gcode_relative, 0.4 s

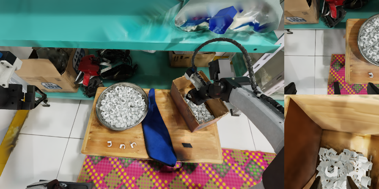R 415 -204 89, 32 33 -89, 58 -81 -9, 35. L 280 349 294, 46 -1 -89, -1 -100 1, 93. Camera 97 -21 686, 46 5 -89, 6 -100 -3

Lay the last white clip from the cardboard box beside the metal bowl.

T1 G91 G1 X-23.9 Y-11.9 Z-1.3 A-3.9 B5.4 C2.0 S34.9
T2 G91 G1 X0.0 Y0.0 Z0.0 A0.0 B0.0 C0.0 S93.2
